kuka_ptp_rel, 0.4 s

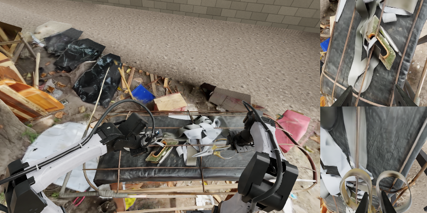R joints -27 95 77 -68 -12 53, 298 -419 121, 16 15 -97, -97 -17 -19, 16. L joints -49 97 87 -49 -2 30, 288 -7 184, 37 -35 -86, -92 -27 -29, 58. Camera -70 -59 830, 67 -3 -74, -2 -100 2

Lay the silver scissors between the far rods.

R: PTP_REL {A1 8.46, A2 -3.71, A3 -3.54, A4 2.63, A5 0.14, A6 7.80}
R: GRIP(0.0)
L: PTP_REL {A1 -0.84, A2 1.84, A3 1.20, A4 0.76, A5 0.23, A6 1.35}
L: GRIP(57.0)
